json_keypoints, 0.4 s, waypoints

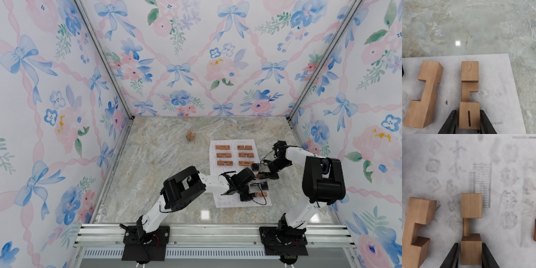R 282 -264 18, -4 41 -91, 100 6 -1, 23. L 184 -212 16, 1 -72 -69, -100 1 -3, 23. Camera -123 67 879, 63 0 -78, 0 -100 1
{"right": {"points": [285.9, -313.3, 127.4, 260.0, -265.4, 18.3, 303.3, -262.7, 17.9]}, "left": {"points": [182.7, -125.6, 99.3, 162.5, -211.7, 15.3, 206.0, -212.4, 16.8]}}

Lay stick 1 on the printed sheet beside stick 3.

{"right": {"points": [284.3, -313.9, 125.7, 251.7, -267.9, 16.4, 305.0, -264.4, 15.1]}, "left": {"points": [180.1, -124.7, 93.5, 155.0, -208.7, 7.3, 208.2, -209.5, 9.1]}}
